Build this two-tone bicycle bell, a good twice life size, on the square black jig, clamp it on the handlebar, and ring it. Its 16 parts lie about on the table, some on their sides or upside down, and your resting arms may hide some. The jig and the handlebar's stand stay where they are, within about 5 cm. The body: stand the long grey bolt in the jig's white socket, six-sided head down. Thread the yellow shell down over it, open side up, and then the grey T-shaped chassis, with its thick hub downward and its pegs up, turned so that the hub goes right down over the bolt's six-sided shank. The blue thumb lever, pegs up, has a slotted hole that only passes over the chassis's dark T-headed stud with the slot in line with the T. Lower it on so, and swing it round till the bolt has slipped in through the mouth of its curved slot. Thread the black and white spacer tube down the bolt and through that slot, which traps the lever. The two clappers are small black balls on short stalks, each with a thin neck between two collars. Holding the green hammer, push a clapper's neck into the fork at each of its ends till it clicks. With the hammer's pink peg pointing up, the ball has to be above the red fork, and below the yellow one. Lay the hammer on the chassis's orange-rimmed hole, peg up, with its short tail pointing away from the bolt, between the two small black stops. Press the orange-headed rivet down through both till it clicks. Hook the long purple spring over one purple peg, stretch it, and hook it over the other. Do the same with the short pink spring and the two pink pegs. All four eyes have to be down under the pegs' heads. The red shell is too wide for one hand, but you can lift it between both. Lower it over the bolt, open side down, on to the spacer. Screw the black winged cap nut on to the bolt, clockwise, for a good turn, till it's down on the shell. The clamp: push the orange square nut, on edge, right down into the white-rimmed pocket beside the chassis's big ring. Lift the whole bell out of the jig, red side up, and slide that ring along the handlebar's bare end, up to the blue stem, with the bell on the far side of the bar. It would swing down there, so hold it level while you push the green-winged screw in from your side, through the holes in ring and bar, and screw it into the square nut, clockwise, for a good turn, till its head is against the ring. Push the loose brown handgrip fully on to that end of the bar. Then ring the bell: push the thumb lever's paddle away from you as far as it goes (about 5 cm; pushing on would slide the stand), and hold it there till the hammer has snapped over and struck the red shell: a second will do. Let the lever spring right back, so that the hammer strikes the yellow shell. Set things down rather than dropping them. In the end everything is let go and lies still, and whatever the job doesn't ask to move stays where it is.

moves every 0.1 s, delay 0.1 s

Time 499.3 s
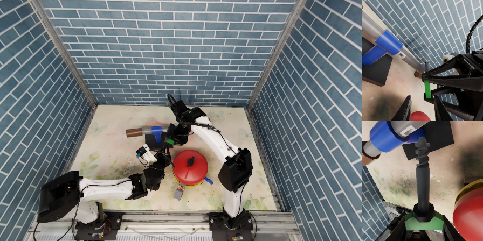C551 R489673358452588503586547482043 L485673351519513597554416500029

R486498495499498502490 L498501501501496495500
R488500496 L497503501501496496500
R491502498 L497502501501496497500
R493503499 L496502501501497498500
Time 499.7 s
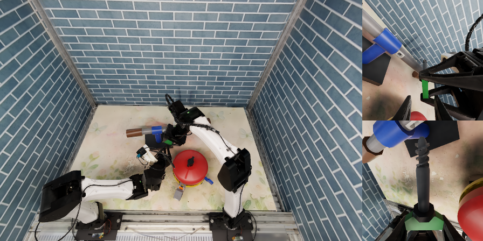C551 R487672357452587502586548482043 L485673351519512597551414500029

R494503500 L496502500501497499500
R494503500 L496502500500497499500
R494503500 L497503500
R494503500 L498503500
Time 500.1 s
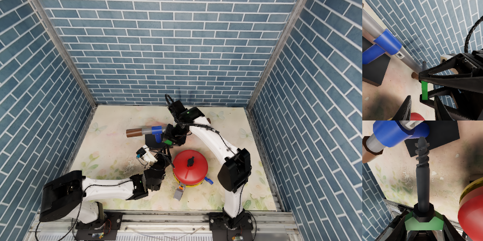C551 R487673357452587502586548482043 L485673351518511598550413500029

R494502500 L498503500
R495501500
R496499501
R498499501
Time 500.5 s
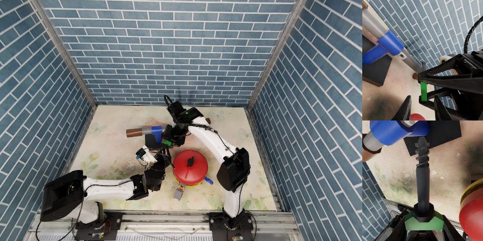C551 R486674357451587500586548482043 L484673351516511598550414501029

R499499501
hold
hold
hold
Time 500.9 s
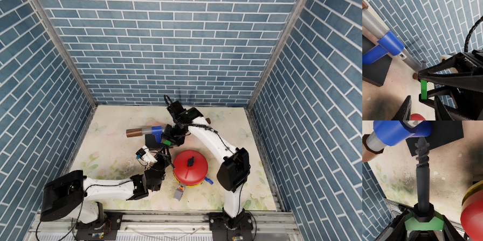C551 R485673357451587501586549482043 L484673351516511598550413501029

L502499507501501499500
L502499513
L504499515501502499500
L504498516
L505495514501503499500
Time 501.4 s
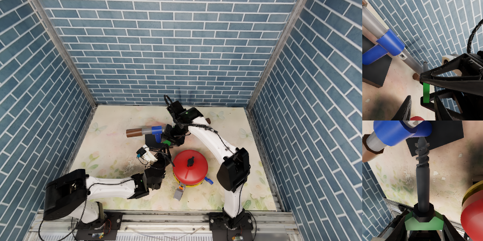C551 R485673357451587501586549482043 L484675353517511598550413502029

L506493513501503499500
L507492511502503499500
L507491511502502499500
L507491512
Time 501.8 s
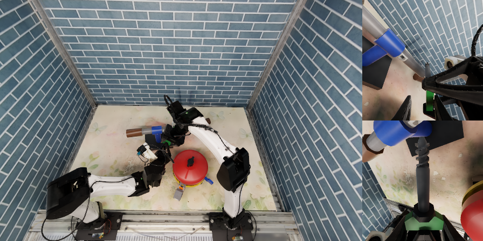C551 R485673357451587501586549482043 L484676356518512598550413501029

L507490514
L506490511
L505491508
L504491505
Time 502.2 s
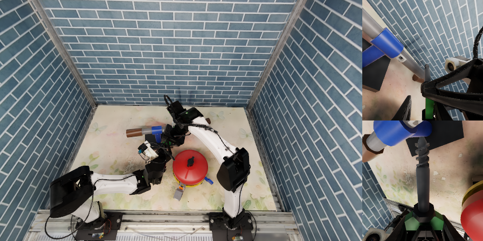C551 R485673357451587501586549482043 L485676358518512598549413501029

L504491505
L504491505
L504491505
L503492505
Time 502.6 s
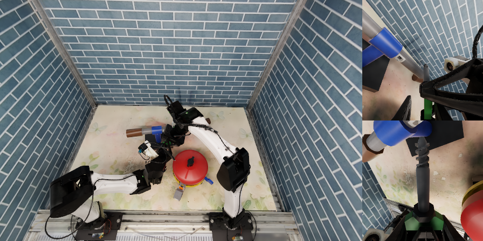C551 R485673357451587501586549482043 L485675358519511598549413501029

L502496503
hold
hold
hold
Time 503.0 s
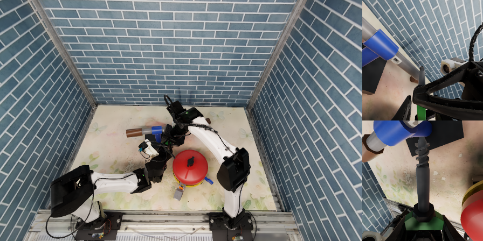C551 R485673357451587501586549482043 L486674359519510598549413500029

hold
hold
L500499500500500500471
L500500500500500500471
L500500500500500500490
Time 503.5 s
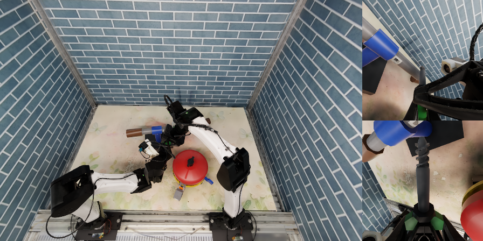C551 R485673357451587501586549483043 L486674359519510598549413500009

L500498500500500499492
L500498500500500499492
L500499500500500499492
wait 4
R500500500499500500516
R500500500499500500516
R500500500500500500515
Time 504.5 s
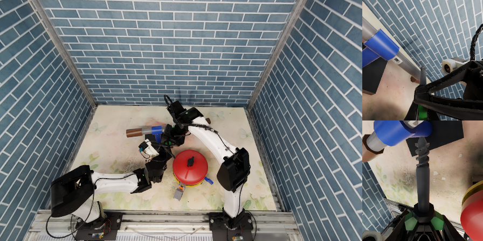C551 R485673357451587501586549483050 L486674359519510598550413500008

hold
hold
hold
R505491500
R511482500
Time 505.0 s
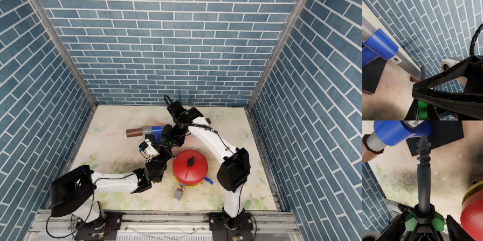C551 R485673357451587501586549483058 L486674359519510598549413500008

R515473500
R517467501
R515477501
R511488500
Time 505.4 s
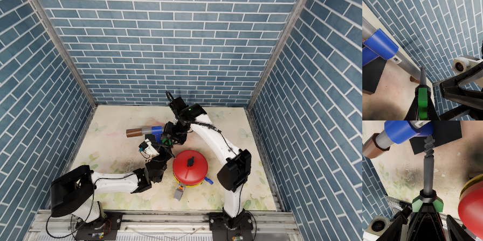C551 R488665357450587502585550484058 L486674359519510598549413500008

R507497499
R504497500
R503497502
R502496503
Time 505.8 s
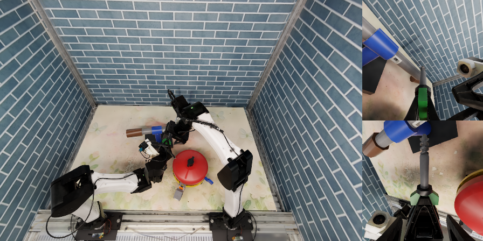C551 R489665356451587500586548484058 L486674359519510598549413500009

R502496503
R501497503
hold
hold
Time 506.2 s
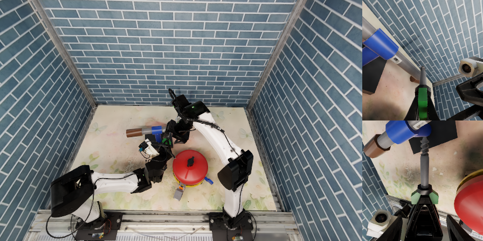C551 R490664356451587501586549483058 L486674359519510598549413500009

hold
R504496497504498501500 L486498504499499500492
R508492494509496503500 L471497508498498500492
R511490492513495504500 L461496509497497501492
R512484491517494505505 L457499508496497502492
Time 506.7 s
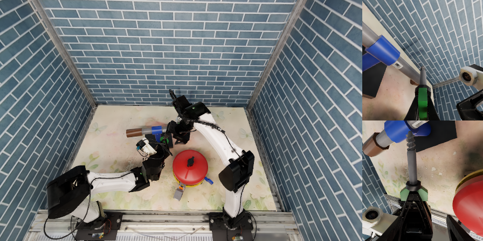C551 R491665355450587501586549486058 L481672362517510598548412501009

R511480493520494506505 L460503507494499503492
R510483496520494505500 L463508507493499504492
R511488497521494504500 L462509507493499505492
R511491498521495503500 L462510507493500505492
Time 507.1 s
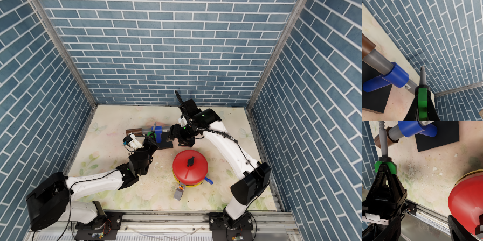C551 R495660350445583510583555499062 L466668366512512599546412505009

R511493498521495503500 L463511507492500505492
R512491498522496503505 L463509507492500504492
R512491498522496503505 L465509506492500504492
R512492498522496503500 L466510506492501504492
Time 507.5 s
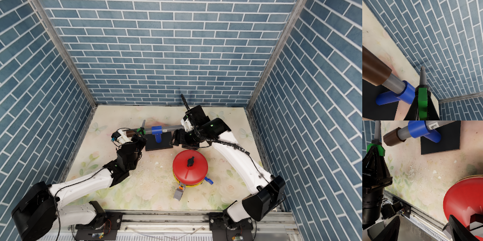C551 R499658346442579519581557513066 L452667370507516598547412511009

R512494499522496503500 L465510506492501504492
R512496499522496503500 L465510506492501505492
R511496499522497502500 L467509506492501505492
R511496499523497502505 L468506507493501505492
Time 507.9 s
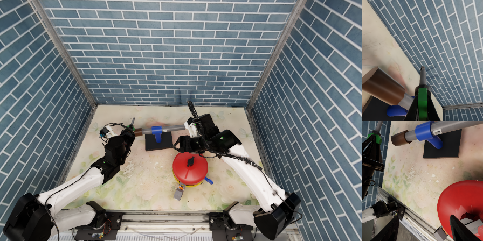C551 R503658342438573529579556527067 L438666373503521598546413517009

R511497499523497503505 L467502508493501504492
R511498499522498502500 L469496509495502503492
R512500498525498502500 L483494506497503503492
R514501497528497503500 L497496502499505502492
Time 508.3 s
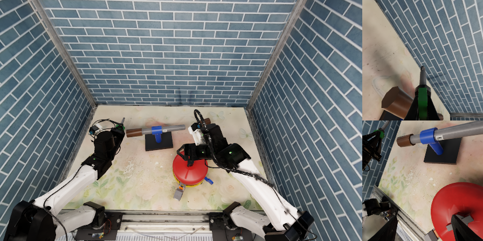C551 R508659337435565540576550542071 L423668377497528596547415526009

R516505495530497502505 L506499499499505502492
R515504496531498503505 L506498499500504502492
R513504499532499502505 L505497499501502502492
R513506500532499502500 L503496500501502502492
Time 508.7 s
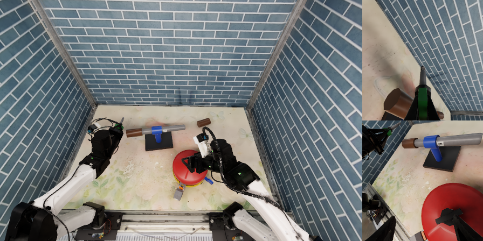C551 R514664331432553550572540557077 L424668377501529596548416525009

R513508502532500502500 L502496500
R512509502533500502500 L501496500
R511508504531501502500 L502496500
R509504505529502502500 L501497500
